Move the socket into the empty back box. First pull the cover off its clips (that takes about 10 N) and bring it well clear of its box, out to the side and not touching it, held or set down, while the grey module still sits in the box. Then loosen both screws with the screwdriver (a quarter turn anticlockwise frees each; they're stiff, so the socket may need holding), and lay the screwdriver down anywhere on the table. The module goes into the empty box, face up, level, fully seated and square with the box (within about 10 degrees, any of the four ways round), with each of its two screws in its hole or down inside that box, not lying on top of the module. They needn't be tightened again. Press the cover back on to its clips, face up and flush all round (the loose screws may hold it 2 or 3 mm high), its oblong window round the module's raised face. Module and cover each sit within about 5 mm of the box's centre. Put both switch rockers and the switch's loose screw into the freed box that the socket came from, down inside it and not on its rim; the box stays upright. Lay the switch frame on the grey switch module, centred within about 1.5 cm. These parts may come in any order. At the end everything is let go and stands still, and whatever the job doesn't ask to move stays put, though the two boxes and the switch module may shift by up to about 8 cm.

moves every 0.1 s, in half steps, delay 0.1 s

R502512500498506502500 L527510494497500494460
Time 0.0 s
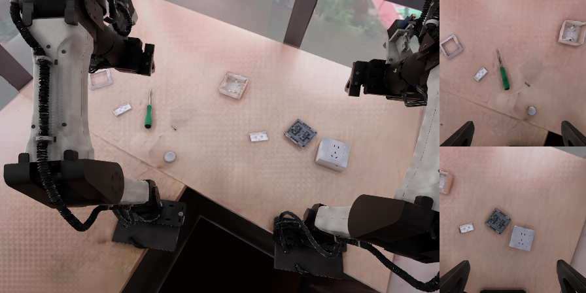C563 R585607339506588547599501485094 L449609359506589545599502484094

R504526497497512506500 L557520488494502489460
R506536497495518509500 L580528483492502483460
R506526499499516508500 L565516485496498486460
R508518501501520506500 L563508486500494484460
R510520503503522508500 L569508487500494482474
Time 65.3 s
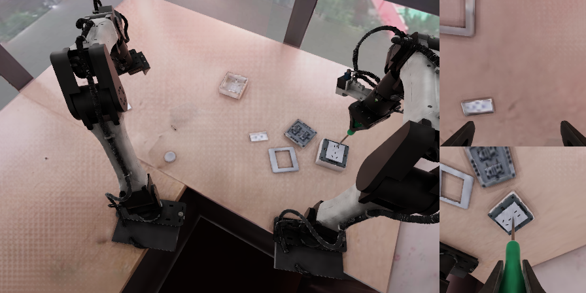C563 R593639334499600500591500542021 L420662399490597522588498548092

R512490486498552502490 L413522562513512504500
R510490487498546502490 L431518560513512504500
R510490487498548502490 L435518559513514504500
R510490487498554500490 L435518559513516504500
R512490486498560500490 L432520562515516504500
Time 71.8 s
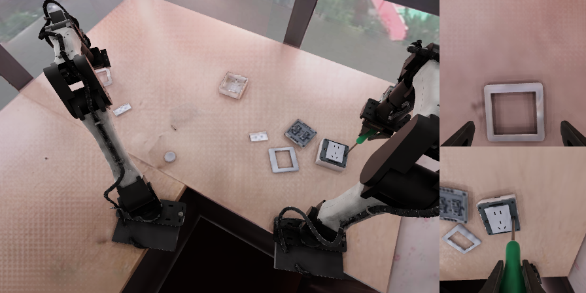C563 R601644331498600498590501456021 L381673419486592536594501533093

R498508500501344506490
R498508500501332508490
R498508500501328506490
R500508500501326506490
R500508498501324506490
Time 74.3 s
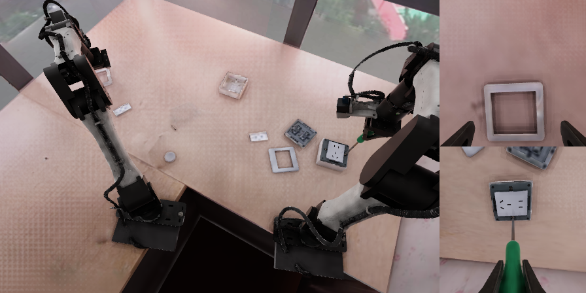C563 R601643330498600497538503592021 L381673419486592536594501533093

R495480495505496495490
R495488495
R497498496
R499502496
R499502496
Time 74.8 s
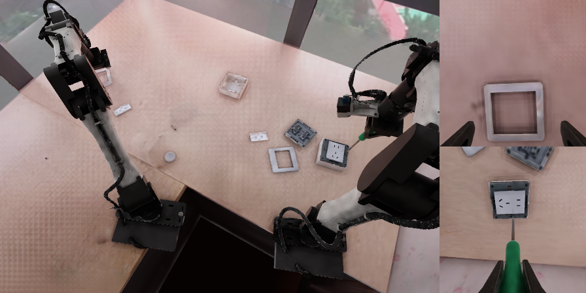C563 R600641330500600501536499593021 L381673419486592536594501533093

R499502496
R499502496
R499502496
R497502496
R497502496
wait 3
R500478498502500500490 L494504499500496498500
R498456498 L490506499500492498500
R500454500 L490506501502494498500
R503442504506500497490 L490518501499494496500
R500448500506500497490 L492528501497494496500
R500448498 L492536499496496497500
R500454500 L492540499496496497500
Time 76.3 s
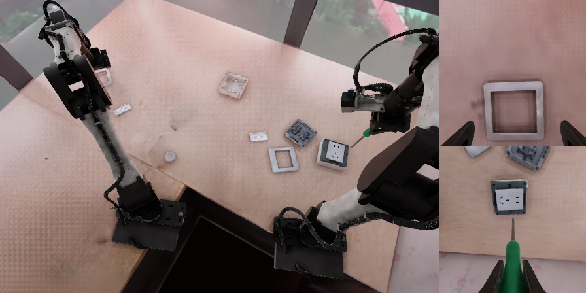C563 R600633330501600502536497593021 L381673419486593535594501534093

R500464500 L494546499495496495500
R502478500 L494548497493496495500
R502488500 L494550497493496495500
R502488502 L494550497493496495500
R504488503 L494546497493496495500
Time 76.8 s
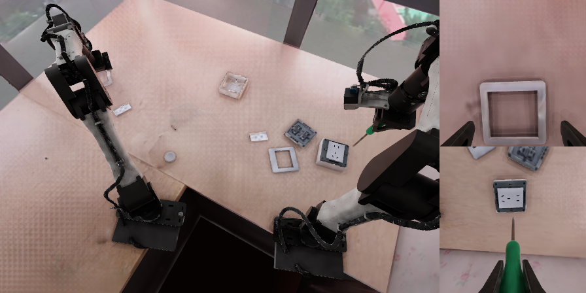C563 R600630329501600502536497593021 L382677418488594533594500534093

R505488505 L492542499496496497500
R505490505 L492536499497496496500
R503494504 L492532499
L492532499
L492532501
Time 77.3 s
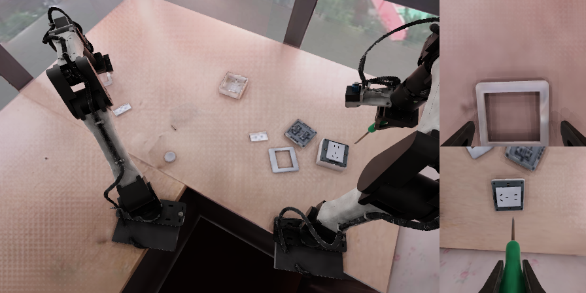C563 R600628329502600504536496593021 L382678418488594532594500534093

R502504502 L492532501
R502504502 L492532501
L494528501
L495514505
L495500509
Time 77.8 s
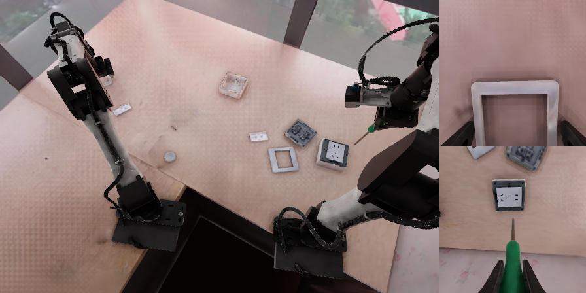C563 R600629329502600503536496593021 L381682417489595530593499536093

L495500509
L495500509
L497500506
L499500504
hold
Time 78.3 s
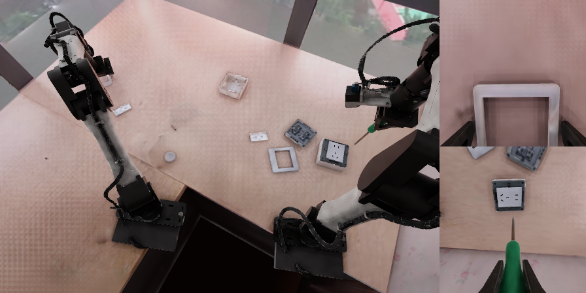C563 R600629329502600503536496593021 L381682417489595531593499536093

hold
hold
hold
L502500502500500500477
L502500500500500500477
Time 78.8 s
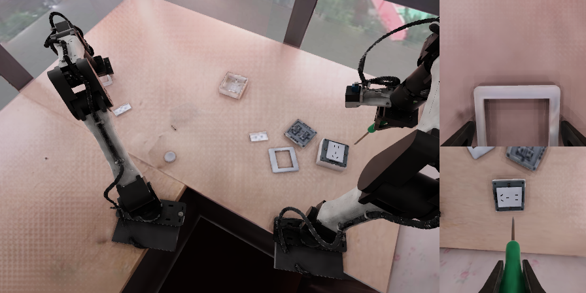C563 R600629329502600503536496593021 L381682418488594531593499536086

L502500500500500500484
L504500499500500500484
L502500500500500500484
R504498512506502501490 L504470499498502498490
R507494521512504502490 L506440497
R507492521512504502490 L506440497
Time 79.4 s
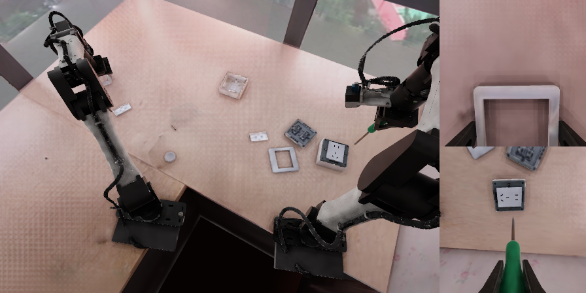C563 R600629330502600503536496593021 L380680419488594532593500536086

R510496533519506504490 L522436483494506497490
R513500541523508505490 L538446471489510493490
R515506549525508507490 L563454461487512494490
R513510551527508508490 L579444459491514495490
R510514545523508509490 L580432467496516499490
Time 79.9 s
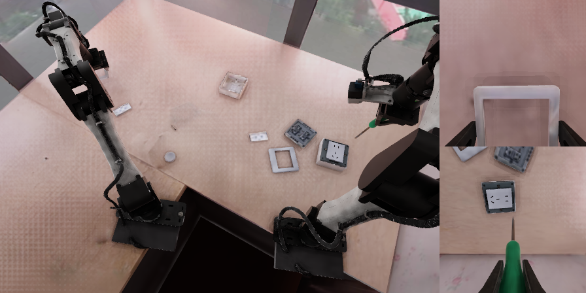C563 R603629334501599512538488592021 L384676414493596525593498536086

R508518543524508511490 L581414487509518505490
R510520545524510511490 L580416495515518506490
R510522547526512513490 L587432484511518505490
R510516543522510511490 L568442493511514505490
R508514543522510511490 L568448493513514504490
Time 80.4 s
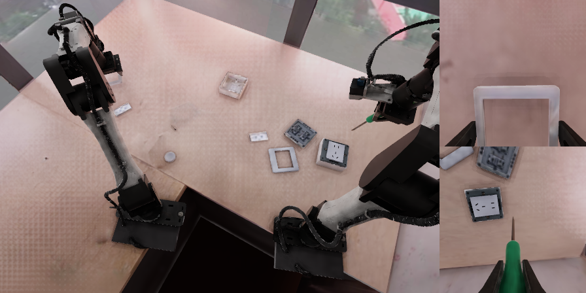C563 R604633339497598521541482589021 L400671409496597524596497527086

R510514545524512511490 L573452486511514505490
R510518545526512513490 L586452476510514503490
R509514539522512511490 L569444489513512504490
R510514545524512511490 L571444491513510504490
R511514549526512513490 L573448488512510502490
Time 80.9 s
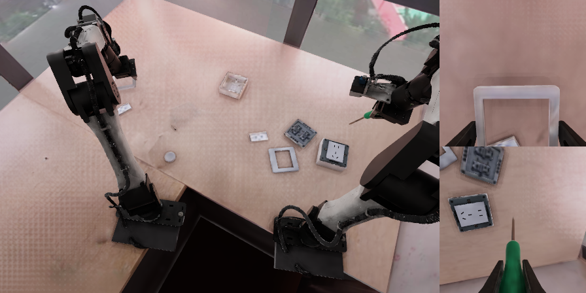C563 R606635344495595530545475586021 L414670405498597525598497520086

R513520553528514514490 L583456475508510501490
R512516547526512513490 L568456481508510501490
R512512547526512513490 L570456481510510501490
R511510549528512512490 L572458478510510501490
R513512551528512514490 L585460471508510501490
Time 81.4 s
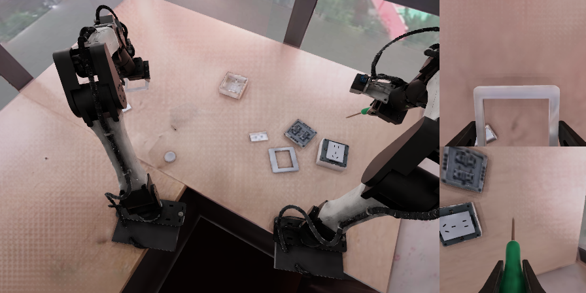C563 R608640349492592539551470581021 L427670400501597524599496514086

R510508543524510513490 L572458480508510501490
R512506543524510513490 L572458480510508501490
R510506545526510513490 L569462475510508501490
R510510547526510515490 L580464465508508501490
R510508541522510513490 L567464475508508501490
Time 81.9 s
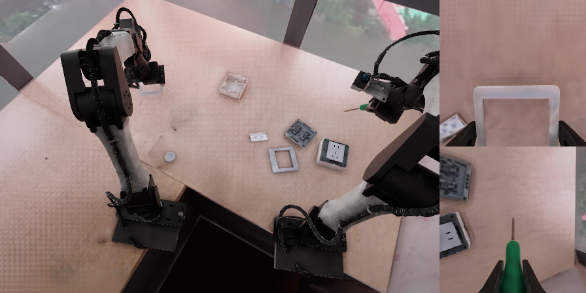C563 R609643354489587548556466576021 L443669395504597524600494507086

R512506543524510515490 L568464477508508501490
R512506545526512515490 L567466475508508501490
R515508549528512516490 L576468466506508501490
R512506543526510515490 L565466471508508501490
R512502545526510515490 L563466473508508503490
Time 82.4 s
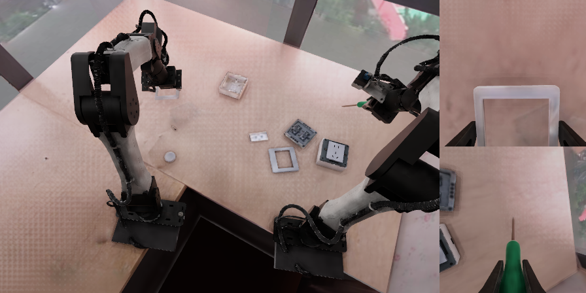C563 R611647359487583555561463570021 L458668390507597524600493499086

R512500547528510516490 L563468471508506503490
R515502549528510516490 L572470466508506501490
R511502541526508515490 L561470470508506501490
R511500541524508515490 L559470472508506503490
R511498541526508515490 L559470472508506503490
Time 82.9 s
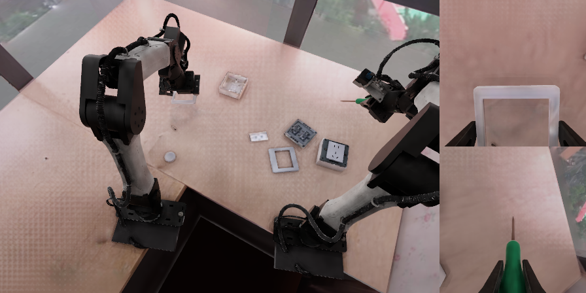C563 R613650364485577562567462564021 L472668386511597523599491493086

R512498543526508517490 L570470466508506503490
R509498535524506515490 L557470470508506503490
R511496537524506515490 L553470473508504503490
R511496539524508515490 L553472473510504503490
R511498541526508517490 L564472467510506503490
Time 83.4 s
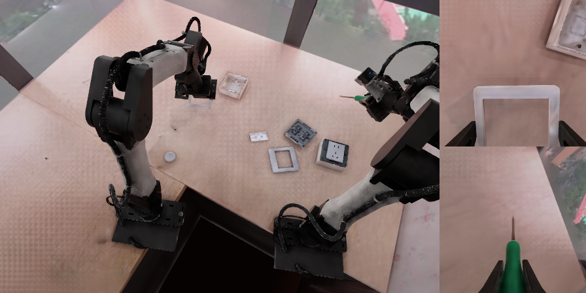C563 R614652369483571568572461558021 L486668381514597522599489487086

R508498533522506515490 L555472471510506503490
R508496533524506515490 L553470473510506503490
R511492535524506515490 L553470475510504503490
R511494537524506515490 L563470473510506503490
R511498539524508517490 L577470470512510502490
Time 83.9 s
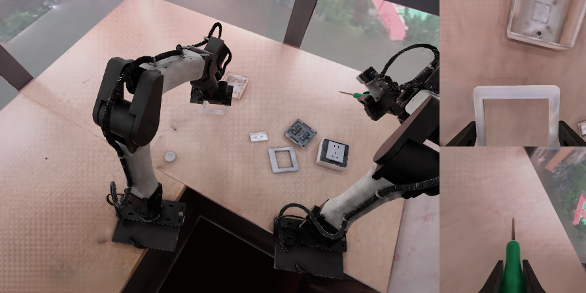C563 R615655373482565574577463552021 L501668374516596521597488480086

R511500537527508519490 L577470476512510502490
R511500537527508519490 L578470482514508500490
R510492533524506515490 L556472495512504502490
R512490533524504515490 L556480493510504503490
R510488533526504517490 L559486490511506505490
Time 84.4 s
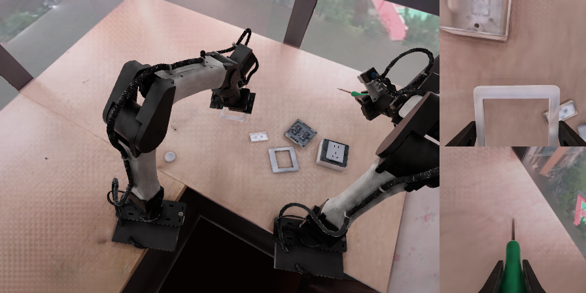C563 R617659377481559579582466545021 L516666368520596522595487472086

R510496533527506519490 L572486482511510505490
R508494527522504517490 L557484486511510505490
R508494527525504519490 L557482486511510505490
R510492531527506519490 L559482488511510505490
R510498531527506523490 L571484485511514505490
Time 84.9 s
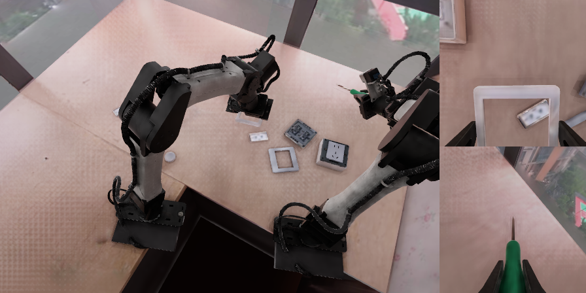C563 R618662381480551584587471539021 L530666364523595522592486464086

R507496525523504519490 L554486481509512505490
R507496525525504521490 L551488477509514507490
R509496525527506523490 L554488479511516509490
R509504525528506527490 L568486479513520508490
R509500519525504523490 L552488479511518509490
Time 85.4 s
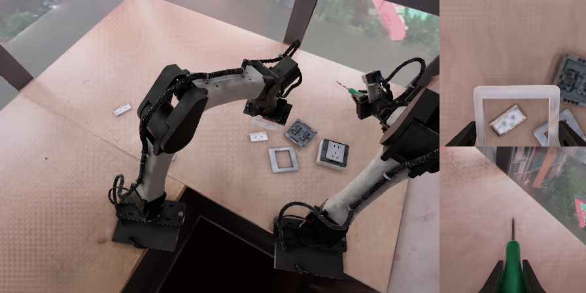C563 R620667385478542588593481532021 L546665359527594522587486453086

R506498517526504525490 L549490477511522511490
R506492517528506529490 L548490480514526512490
R504498516526506531490 L554490481516530512490
R501494510523502523490 L536492481514524512490
R501494506519502520490 L526494482514526514490
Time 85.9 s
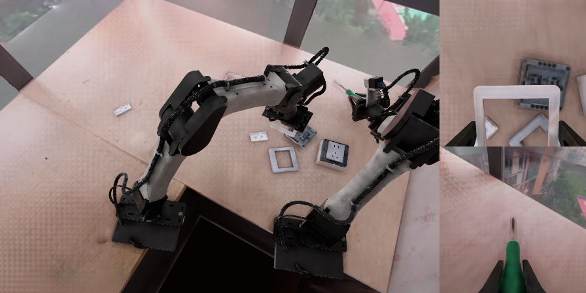C563 R621672388478531592596494526021 L559666354530593521579488440086

R500496502516502516490 L519494489514526514490
R500500500516500514490 L521496493516526514490
R500500498514500512490 L521496489514526512490
R500502498513500510490 L517496490514522512490
R499502496511500509490 L511496492511516511490
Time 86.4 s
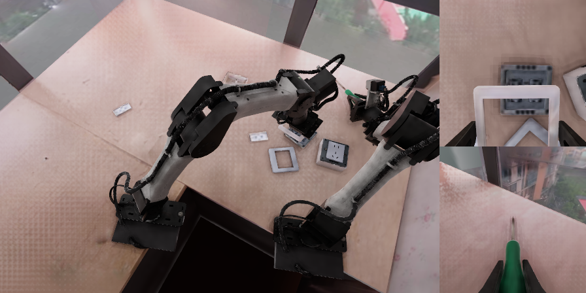C563 R621674389477525594597500523021 L565667352530593521572492431086

R497504496509498507490 L505498495511512511490
R497506494507498505490 L503500496510508511490
R497508494506498503490 L505500495509508509490
R497510492504498503490 L505500495509506509490
R497510492 L502496498509506509490
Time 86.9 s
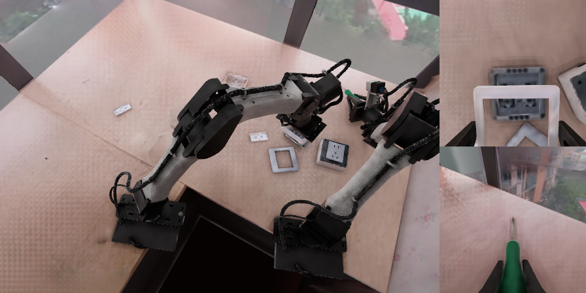C563 R621675389477523595597501523021 L568669351529593520569494428086

R497508492 L500492500511506507490
R497508492 L496488501511504507490
R497508492 L494488501509504507490
R497508492 L494488501509504507490
R497508492 L494488501509504507490
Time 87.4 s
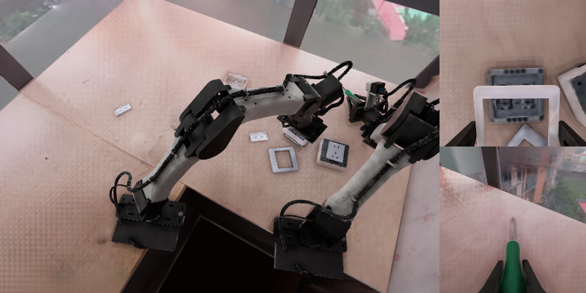C563 R621675389477522595597501523021 L568670351529593521569495428086

R497506494 L496488501509504505490
R497506496 L496488501506504503490
R498504498 L496490503
R498504498 L498490502
R498504498 L500490502
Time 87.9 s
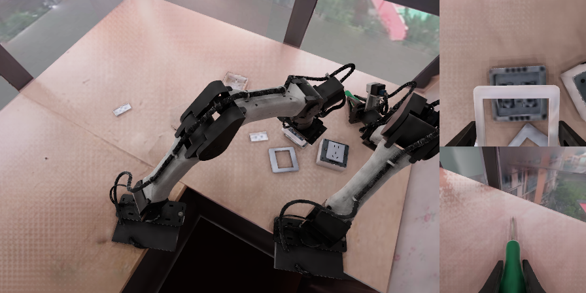C563 R621675388477521595597502524021 L567670350526594523567499426086

R498504498 L500490502
R498504498 L502490502
L502492500
L500492500
L500492500
L502492500
L500492500
L500492500
L502492500
L502492500
L502494500
L500496500
hold
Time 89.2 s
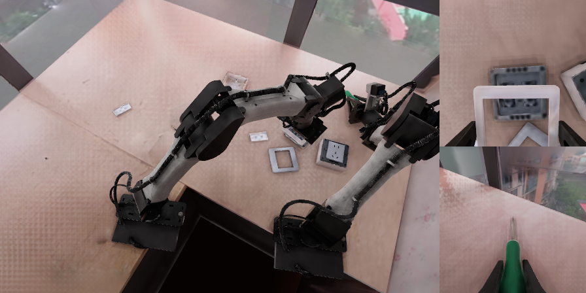C563 R621676388476521595597502524021 L567668351527593524567499426086

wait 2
L500504500
L500504500
L500504500
L500504500
L500504500
L500504500
R500502500500500500530 L500504498
R500502500500500500530 L500504498
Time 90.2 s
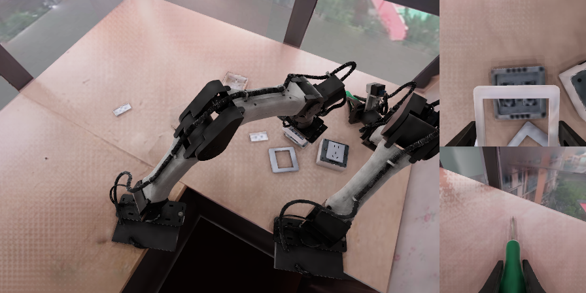C563 R621676388476521595597502524025 L568668351527593524567499426086

R500498502500500500524 L500504500
R507482507505500495500 L500504500
R507482509505500495500 L500504498
R507482509505500495500 L502504498
R507460507505500495500 L519512510500498498490
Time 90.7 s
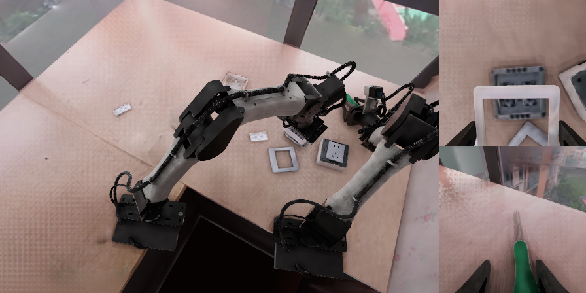C563 R620678387476523594597505524049 L568668351527593524567499426086

R507440507505500495500 L535520518
R507436507505500495500 L539520519499498496490
R507424509507500495500 L528540512498498502490
R507414509509500493500 L508558503495498509490
R507412509509500493500 L506562501493498509490
R507416509511500490500 L506556503495496509490
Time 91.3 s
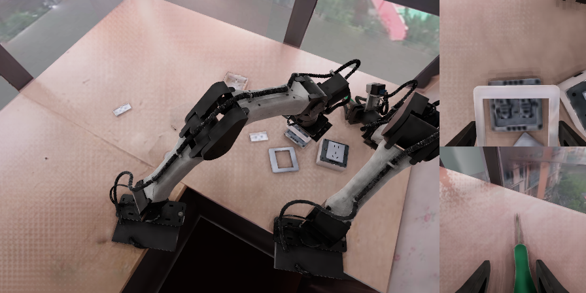C563 R620674387475524594597507524049 L572670353528593525567499426086

R507422509509500493500 L506548503495498507490
R507434507509500493500 L506538503497498504490
R507440507509500493500 L504540503497498504490
R507440509511500490500 L504542501497498506490
R507440509511500490500 L504548499495498507490
